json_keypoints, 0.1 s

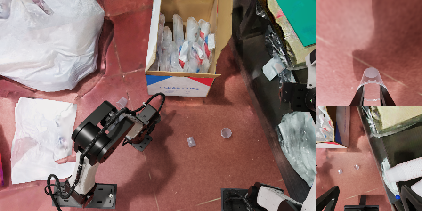R 276 -331 459, 45 -2 -89, -1 -100 2, 94. L 210 122 39, -2 1 -100, -60 -80 1, 23. Camera -2 34 1211, 29 1 -96, 4 -100 0
{"right": {"points": [222.0, -328.7, 565.8, 277.0, -273.8, 458.0, 275.9, -387.8, 459.8]}, "left": {"points": [212.1, 121.2, 159.2, 196.9, 104.8, 39.3, 222.7, 139.0, 39.1]}}

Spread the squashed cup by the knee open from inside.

{"left": {"points": [212.2, 121.1, 159.2, 196.3, 104.0, 39.3, 223.4, 139.8, 39.0]}}
